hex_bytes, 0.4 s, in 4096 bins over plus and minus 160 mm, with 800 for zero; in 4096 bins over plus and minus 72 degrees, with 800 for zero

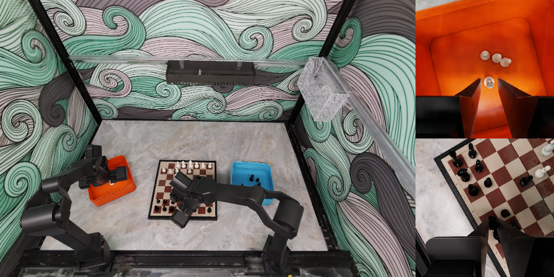R -69 809 330, -29 94 17, 50 0 87, 10. L -429 832 456, -8 94 33, 97 0 26, 25. Camera 867, 2 76 65, 100 -2 0

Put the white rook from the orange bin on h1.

7D97FB852800800800BBF7FD8028058047F5800FC9
